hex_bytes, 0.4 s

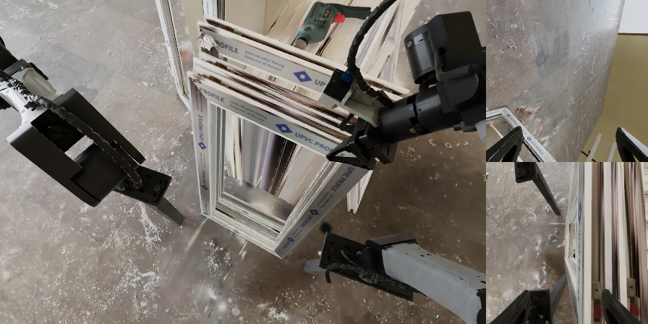R 170 434 212, -51 85 12, 44 14 89, 69. L -530 528 419, -63 59 51, -48 -81 34, 91. Camera 1285, 0 93 37, 100 0 0

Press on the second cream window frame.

8817B37F880E87380040180380680180080080007A
